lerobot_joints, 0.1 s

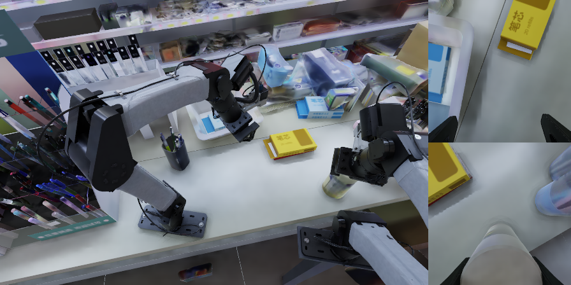R joints 3 41 38 -63 5 12, 169 -239 120, 42 -7 -91, -17 -98 0, 64. L joints -32 78 65 -55 5 16, 255 56 160, 28 -27 -92, -75 -66 -3, 91. Camera -180 19 630, 61 18 -77, 17 -98 -9
{"right_j1.pos": 2.8, "right_j2.pos": 41.1, "right_j3.pos": 37.9, "right_j4.pos": -62.5, "right_j5.pos": 5.4, "right_j6.pos": 11.6, "right_grip.pos": 70, "left_j1.pos": -31.7, "left_j2.pos": 77.7, "left_j3.pos": 65.2, "left_j4.pos": -54.9, "left_j5.pos": 4.9, "left_j6.pos": 16.5, "left_grip.pos": 99}

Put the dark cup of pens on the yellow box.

{"right_j1.pos": 2.8, "right_j2.pos": 42.3, "right_j3.pos": 42.2, "right_j4.pos": -65.7, "right_j5.pos": 5.4, "right_j6.pos": 11.5, "right_grip.pos": 54, "left_j1.pos": -26.8, "left_j2.pos": 68.5, "left_j3.pos": 61.0, "left_j4.pos": -58.2, "left_j5.pos": 4.2, "left_j6.pos": 15.3, "left_grip.pos": 100}
